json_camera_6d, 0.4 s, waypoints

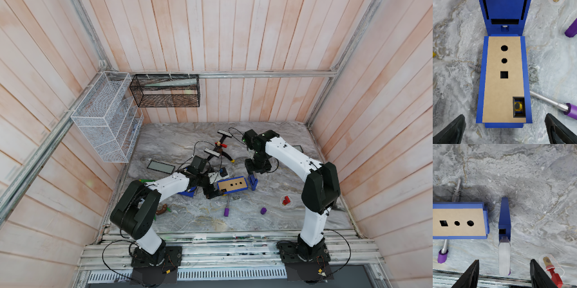R 185 139 862, 1 64 77, 98 -18 13, 54. L 15 202 884, 69 32 65, 23 75 -62, 89. Camera 880, 0 -63 -78
{"right": {"position": [0.185, 0.139, 0.862], "rotation": [-0.221, -0.749, 0.625, 0.975, -0.179, 0.130], "gripper": 0.054}, "left": {"position": [0.015, 0.202, 0.884], "rotation": [0.688, -0.576, -0.442, 0.230, 0.751, -0.619], "gripper": 0.089}}

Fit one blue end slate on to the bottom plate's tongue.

{"right": {"position": [0.184, 0.155, 0.886], "rotation": [-0.213, -0.758, 0.617, 0.977, -0.171, 0.128], "gripper": 0.054}, "left": {"position": [0.015, 0.202, 0.884], "rotation": [0.689, -0.576, -0.440, 0.232, 0.750, -0.620], "gripper": 0.089}}
